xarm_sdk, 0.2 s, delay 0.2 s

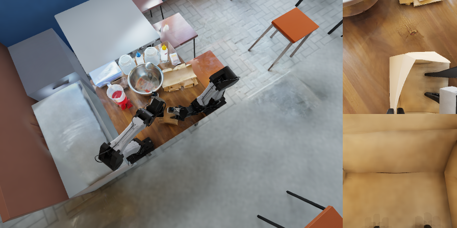R 82 -10 17, 46 59 -66, 80 -60 3, 41. L 128 69 155, 34 -38 -86, -59 -80 12, 5. Camera -205 188 1128, 25 -17 -95, -55 -84 0
right.set_servo_cartesian([82.3, -10.1, 16.9, 177.6, -48.3, 55.2])
right.set_gripper_position(365)
left.set_servo_cartesian([128.5, 68.8, 154.6, 172.4, -29.7, -32.5])
left.set_gripper_position(45)

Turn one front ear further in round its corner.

right.set_servo_cartesian([60.5, -50.0, 35.4, 178.9, -47.0, 51.3])
right.set_gripper_position(129)
left.set_servo_cartesian([128.6, 70.1, 154.0, 172.6, -29.5, -32.3])
left.set_gripper_position(0)
